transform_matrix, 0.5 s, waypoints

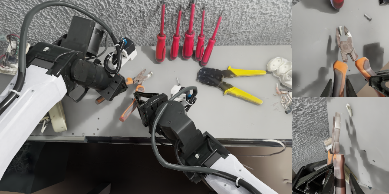R 391 93 85, 57 65 -50, -55 -15 -82, 23. L 425 145 83, 10 -38 -92, -58 -77 25, 20. Camera 271 37 629, 22 6 -97, 7 -100 -5
right matrix: 0.610 -0.553 0.568 0.391 -0.744 -0.153 0.650 0.093 -0.272 -0.819 -0.505 0.085; gripper: 0.023
left matrix: 0.806 -0.583 0.103 0.425 -0.511 -0.773 -0.376 0.145 0.299 0.251 -0.921 0.083; gripper: 0.020

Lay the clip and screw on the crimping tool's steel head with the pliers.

right matrix: 0.645 -0.569 0.509 0.391 -0.696 -0.163 0.700 0.081 -0.315 -0.806 -0.501 0.078; gripper: 0.000
left matrix: 0.818 -0.571 0.068 0.429 -0.509 -0.773 -0.378 0.135 0.269 0.275 -0.923 0.074; gripper: 0.000
